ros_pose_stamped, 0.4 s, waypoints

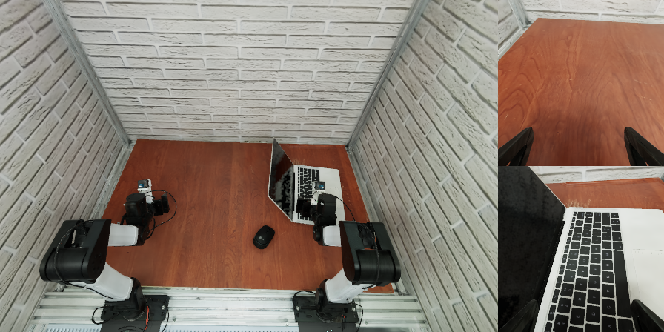R 383 -309 52, 86 1 -51, -1 -100 -3, 88. L 379 330 57, 88 11 -47, 12 -99 0, 88. Camera -122 -45 882, 63 -1 -78, 1 -100 2
right_pose: {position: {x: 0.3829, y: -0.3090, z: 0.0516}, orientation: {x: -0.868, y: 0.014, z: -0.496, w: 0.011}}
right_gripper: {position: 0.0878}
left_pose: {position: {x: 0.3792, y: 0.3305, z: 0.0575}, orientation: {x: -0.856, y: -0.051, z: -0.514, w: 0.032}}
left_gripper: {position: 0.0878}

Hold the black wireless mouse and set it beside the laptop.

right_pose: {position: {x: 0.3709, y: -0.3090, z: 0.0743}, orientation: {x: -0.856, y: -0.021, z: -0.517, w: -0.011}}
left_pose: {position: {x: 0.3534, y: 0.2585, z: 0.0618}, orientation: {x: -0.877, y: 0.008, z: -0.479, w: 0.011}}
